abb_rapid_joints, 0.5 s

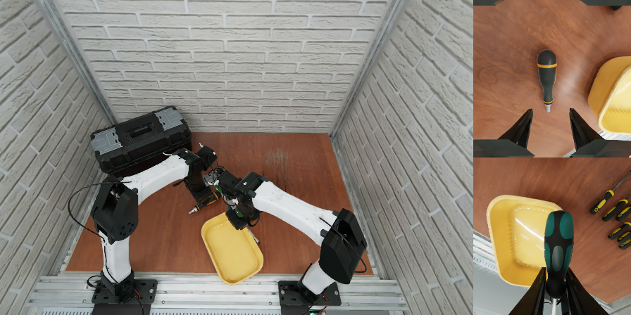R joints 50 91 77 -71 1 12, 194 -81 139, 4 4 -100, 61 -79 0, 27. L joints -35 113 92 -65 3 19, 315 75 87, 1 -7 -100, -81 -59 3, 55. Camera -112 -55 888, 62 -1 -79, 1 -100 1
T_ROB_R: MoveAbsJ [50.5,91.0,76.8,-71.4,1.2,12.4], vmax, fine, tool0;
T_ROB_R: g_MoveTo 27.1;
T_ROB_L: MoveAbsJ [-35.0,113.3,91.7,-64.7,2.6,19.2], vmax, fine, tool0;
T_ROB_L: g_MoveTo 55.3;

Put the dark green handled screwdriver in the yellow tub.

T_ROB_R: MoveAbsJ [60.6,89.5,53.1,-45.3,5.4,31.5], vmax, fine, tool0;
T_ROB_R: g_MoveTo 0.1;
T_ROB_L: MoveAbsJ [-34.7,112.4,90.5,-63.6,1.6,19.4], vmax, fine, tool0;
T_ROB_L: g_MoveTo 56.3;
